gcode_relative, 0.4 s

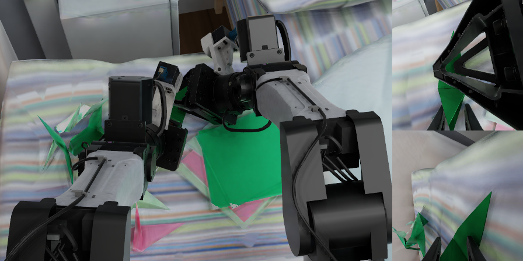R 547 -65 25, 41 68 -61, -11 -62 -77, 33. L 502 -36 18, 55 -36 -76, -54 -84 0, 25. Camera 63 13 810, 47 -11 -87, -22 -98 0

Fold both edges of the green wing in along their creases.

T1 G91 G1 X0.0 Y0.2 Z0.0 A0.0 B0.0 C0.0 S33.5
T2 G91 G1 X-0.1 Y0.2 Z0.7 A0.0 B0.3 C0.0 S24.6
